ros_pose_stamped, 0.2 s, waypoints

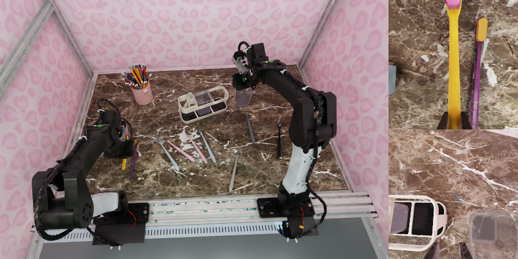R 488 -167 156, 53 29 -79, 38 -92 -8, 19. L 219 308 55, 20 3 -98, 1 -100 -2, 11. Camera -176 21 847, 53 0 -85, -4 -100 -2
right_pose: {position: {x: 0.4876, y: -0.1675, z: 0.1557}, orientation: {x: -0.932, y: -0.169, z: -0.304, w: 0.100}}
right_gripper: {position: 0.0194}
left_pose: {position: {x: 0.2193, y: 0.3081, z: 0.0552}, orientation: {x: -0.995, y: -0.005, z: -0.099, w: 0.013}}
left_gripper: {position: 0.0105}

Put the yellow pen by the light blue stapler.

right_pose: {position: {x: 0.4805, y: -0.1325, z: 0.1651}, orientation: {x: -0.922, y: -0.157, z: -0.342, w: 0.096}}
right_gripper: {position: 0.0196}
left_pose: {position: {x: 0.2083, y: 0.3243, z: 0.0478}, orientation: {x: -0.995, y: 0.008, z: -0.095, w: 0.003}}
left_gripper: {position: 0.0000}
